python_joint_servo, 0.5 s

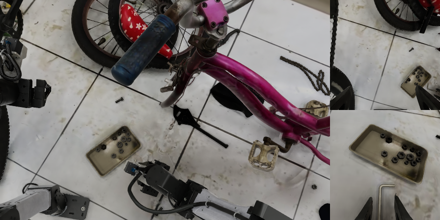R joints 69 94 36 18 2 -9, 146 66 42, 29 70 -65, 95 -27 14, 30. L joints 12 76 99 -84 7 10, 274 350 307, 49 -1 -87, 1 -100 2, 92. Camera 52 -32 963, 31 5 -95, 16 -99 0
right.servo_j([1.211, 1.649, 0.622, 0.314, 0.032, -0.158])
right.gripper.move(0.030)
left.servo_j([0.217, 1.329, 1.725, -1.469, 0.128, 0.178])
left.gripper.move(0.092)

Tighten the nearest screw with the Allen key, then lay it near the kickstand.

right.servo_j([1.222, 1.723, 0.603, 0.396, 0.039, -0.150])
right.gripper.move(0.029)
